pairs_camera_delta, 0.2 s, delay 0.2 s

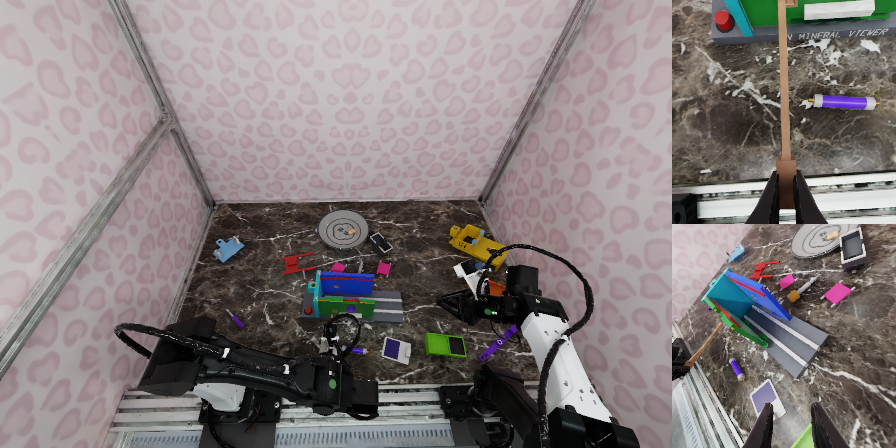R 285 203 765, -72 5 69, 68 -13 72, 24. L -18 361 732, 1 18 98, 100 4 -2, 12. Camera 874, 0 -66 -75

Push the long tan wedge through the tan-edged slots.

R: position x=+0 y=+0 z=+0 rotation rx=+0.0 ry=-0.1 rz=+0.1 grip=-1 | L: position x=+11 y=+4 z=+10 rotation rx=-1.0 ry=+2.5 rz=-0.1 grip=-12
